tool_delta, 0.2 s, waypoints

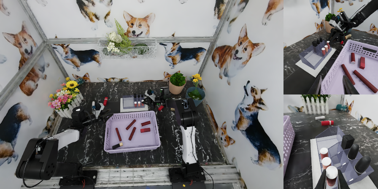R 17 819 611, -94 31 17, 18 -1 98, 18. L -200 722 453, 82 19 54, 56 -2 -83, 35. Camera 889, 0 77 64, 100 0 0

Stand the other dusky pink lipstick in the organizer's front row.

R491498502500499500486 L500500500500500500499
